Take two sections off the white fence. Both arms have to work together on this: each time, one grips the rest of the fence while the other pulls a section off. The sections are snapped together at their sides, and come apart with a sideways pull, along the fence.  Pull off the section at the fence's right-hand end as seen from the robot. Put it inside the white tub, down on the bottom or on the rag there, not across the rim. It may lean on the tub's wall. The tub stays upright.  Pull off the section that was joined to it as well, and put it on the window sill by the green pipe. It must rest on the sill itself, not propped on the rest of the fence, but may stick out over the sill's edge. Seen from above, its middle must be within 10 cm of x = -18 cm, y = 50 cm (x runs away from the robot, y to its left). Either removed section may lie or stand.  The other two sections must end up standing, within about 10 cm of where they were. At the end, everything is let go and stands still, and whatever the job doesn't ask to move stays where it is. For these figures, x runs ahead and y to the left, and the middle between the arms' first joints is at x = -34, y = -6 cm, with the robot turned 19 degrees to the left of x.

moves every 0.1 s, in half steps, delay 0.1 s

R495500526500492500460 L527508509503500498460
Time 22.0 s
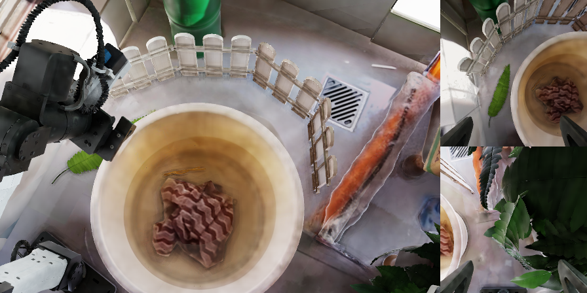C576 R563680230527589536581500441094 L456680311529588538580500440094

R490502553500486500460 L555518518506500495460
R491500557502484499465 L559518520508500494472
R495494569505484496485 L563520529511498491492
R497484578508484494492 L567516537513496490500
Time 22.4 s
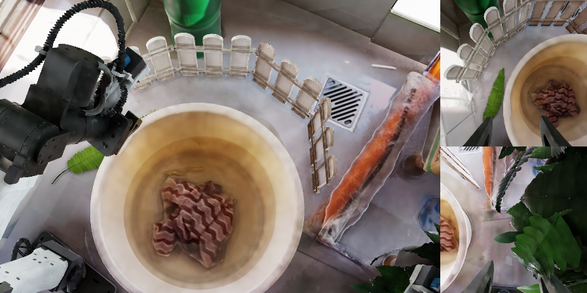C576 R561683237521591536585501448045 L464683312531587538578499438049

R494482593509480495500 L581518539514496489500
R497484575509484495500 L565512535513496490500
R499486574508486497500 L565512538514494489500
R496484579509484495500 L568512539516494488500
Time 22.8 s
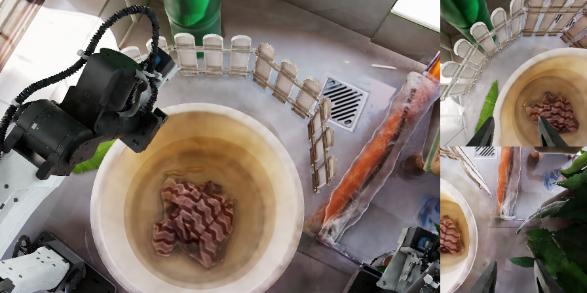C576 R559683248518590539591501458042 L474687315534585541578499437047

R491484596509478495500 L582516540516496488500
R493488576508482497500 L567514534513496490500
R493494576508482497500 L567512537514496489500
R488498580508478497500 L569510537516496488500
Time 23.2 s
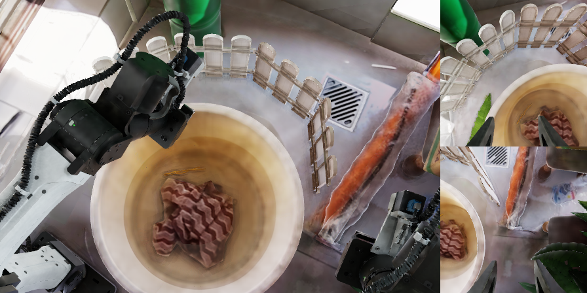C576 R558684260514590541594500466042 L485690319537582544578499437047

R485500595509474495500 L583514539517498487500
R487500578509478498500 L568512533514498489500
R487508578509478498500 L568512536514496489500
R487510581509476498500 L571510536516496488500
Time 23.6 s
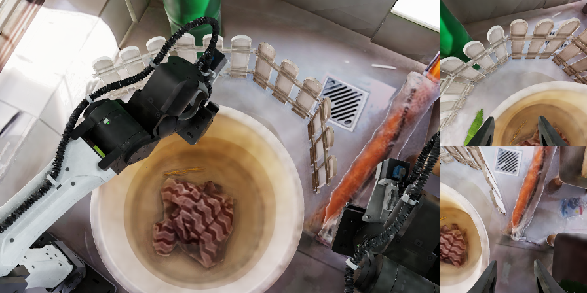C576 R557686271511590542597500475042 L495694322540578548577499436047

R482516595512472499500 L585514538517496487500
R484514581510476500500 L568512533514498489500
R484516578510476500500 L568512533514496489500
R484512581510476500500 L570508535516496488500
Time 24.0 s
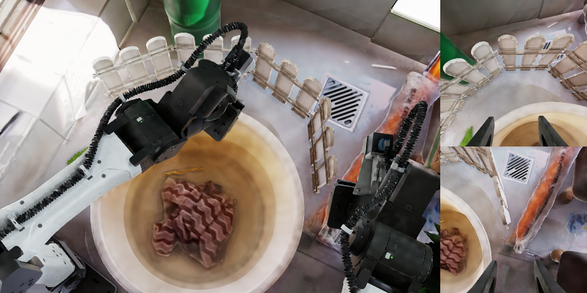C576 R555691281507590543599500485042 L506698326543574551577500436047

R482512585512474499500 L574508534516498488500
R480516579510476500500 L570506532516498488500
R482516565508478501500 L562494531515496486500
R486506554508482501500 L553484530515496486500
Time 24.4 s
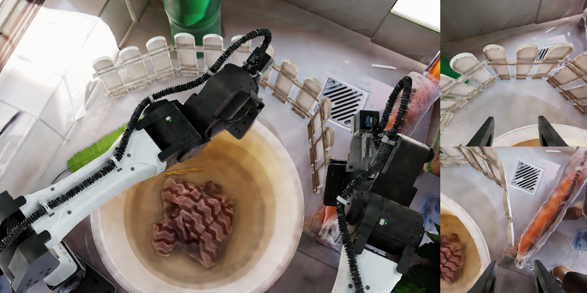C576 R554696291503590544600500494042 L515704328545572554576501436047

R487500548510484500500 L548478526515498486500
R486498541508486501500 L542474525513498487500
R485498537508486501500 L540472522513498487500
R487500535507488502500 L539472521511498489500
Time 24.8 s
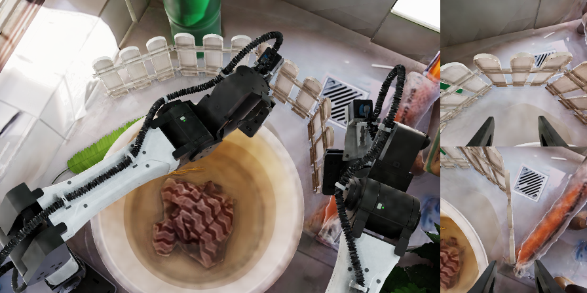C576 R554698296501589545600499499042 L520705330546569556577501436047

R487502533507488502500 L535476519511498489500
R486502534507488502500 L535478519510498490500
R486502531507490502500 L532480518510498490500
R486498528507490502500 L528478516508498491500
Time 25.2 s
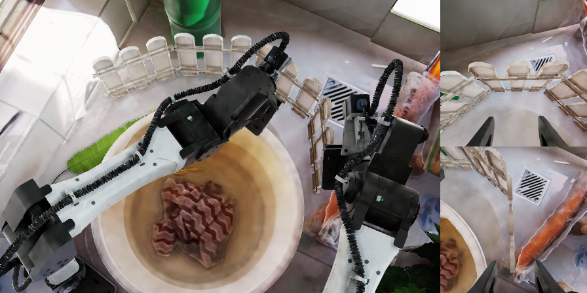C576 R553699298500589546600499502042 L523706332547567557577501436047

R487496523507492502500 L523476513508498491500
R487492520507492502500 L520472513508498491500
R487494520507494502500 L519472511508498491500
R489494519507494502500 L519474511507498492500
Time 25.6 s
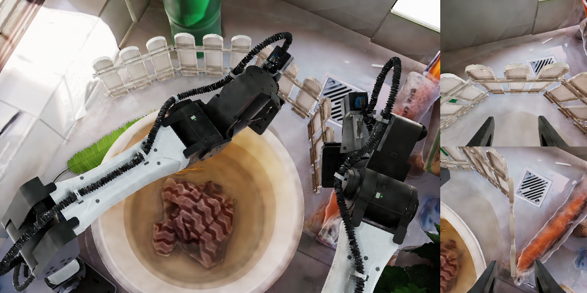C576 R553699299499589546600499502042 L524706332547567557577501436047

R489494519507494502500 L517474509507498492500
R489494516504494502500 L515478509507498492500
R494496512 L508488507
R496500505 L502496503
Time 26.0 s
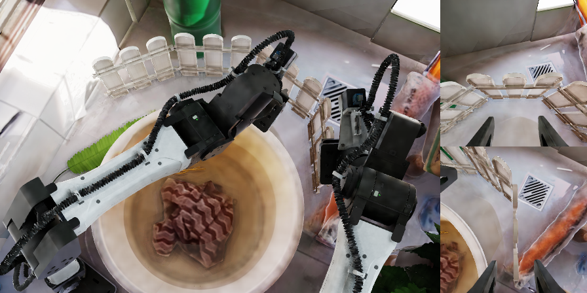C576 R552698302498588548600500505042 L526703333549564560577500436047

R498504497
R499504496
R499504496
R501504494
R501504494
R499504496
R499504496
R499504496
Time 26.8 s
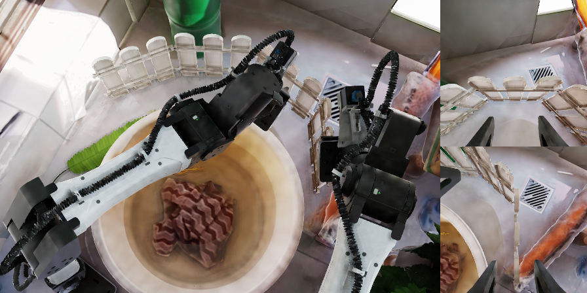C576 R552698302497587549600500506041 L526702333549563560577500437047

R500502497
hold
hold
hold
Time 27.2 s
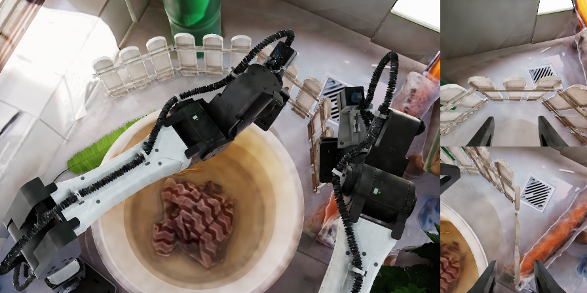C576 R551699302497588548600500506041 L526702333549563560577500437047

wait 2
R503510513 L513504517
R502522526 L527504538
R504538538 L538504556
R503544543 L537504557
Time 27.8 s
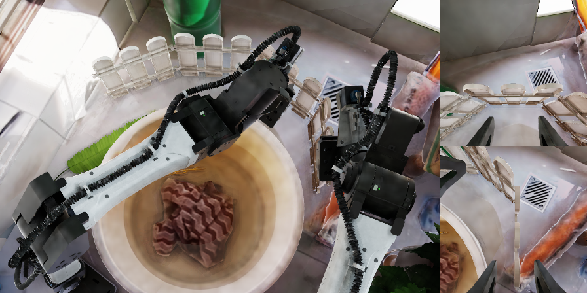C576 R552700303497588547600501506041 L528703335549563561577500437047

R505534542506502498500 L522504548
R505528536508502497500 L506520534496500505500
R506526531508504497500 L496530518495502506500
R506534524506504498500 L492536509495502506500
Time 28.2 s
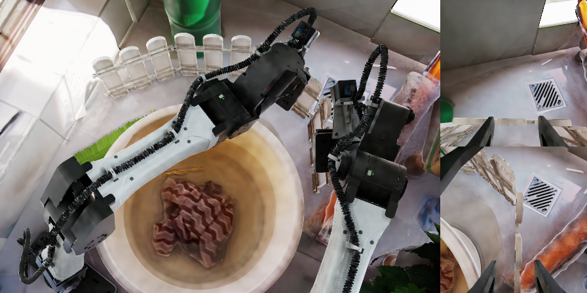C576 R551707307496588547600501507041 L536704344549561562578500438047

R505532519 L492530509496502505500
R505528516 L491528507
R506518518506504498500 L491532507
R505522516 L489538506
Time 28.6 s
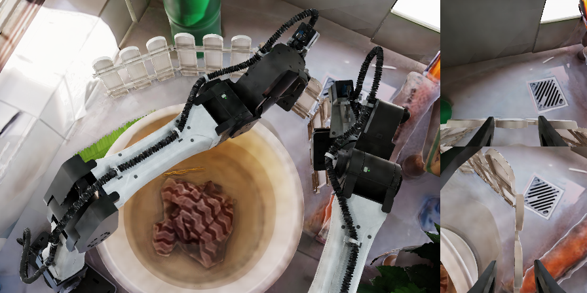C576 R551711309496588547600501508041 L536706344549562562578500438047

R502522516 L489540506
R501524514 L489538506
R501522512 L492534506
R503518510 L492528506
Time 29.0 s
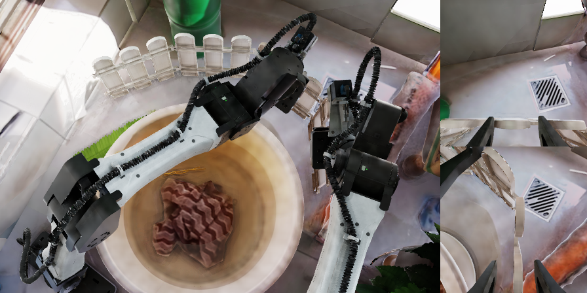C576 R551713310496588548600501508041 L536709344549562562579500438047

R505512509 L492524506
R503510508 L491520505
R503512508 L491520505
R504512505 L491522505
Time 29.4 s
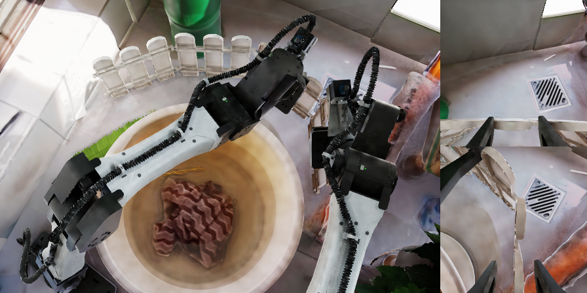C576 R551714311496588548600500508041 L536710344549562562579500438047

R502510503 L491520505
R502506503 L491518505
R502498503 L495512504
R503496500 L498506501
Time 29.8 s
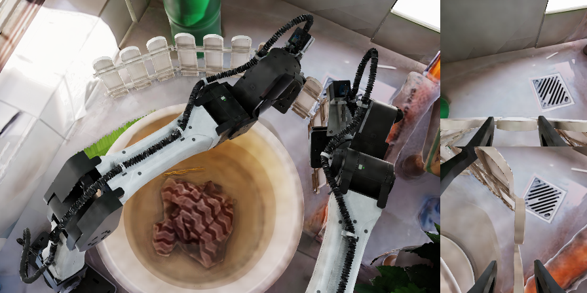C576 R551715311496588548600501506041 L535712344548563561579500438047

hold
hold
hold
hold
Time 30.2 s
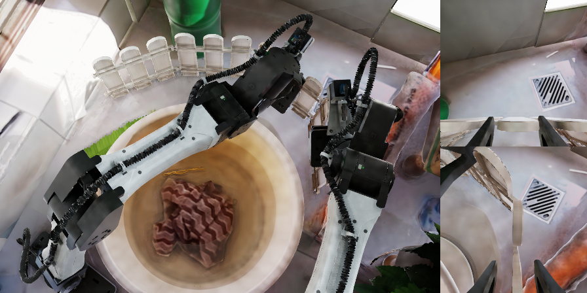C576 R552715312497587549600500506041 L534712345548563561578500437047

R499498498499500498460 L499500498500500500479
R499498498500500500460 L499500498500500500479
R499498498500500500482 L499500498500500500489
R499498498500500500494 L499500498500500500489
